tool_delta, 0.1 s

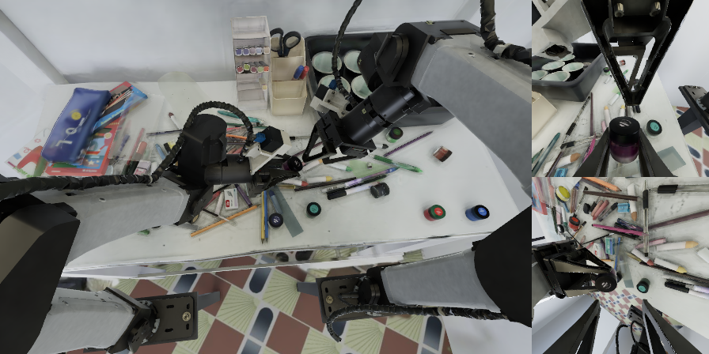R 113 417 222, -51 84 -16, 82 54 21, 55. L 61 448 217, 94 27 18, 19 -2 -98, 32. Camera 564, 3 92 40, 100 -3 0

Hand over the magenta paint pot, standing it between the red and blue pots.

R510477496505506506501 L500500500500500500493
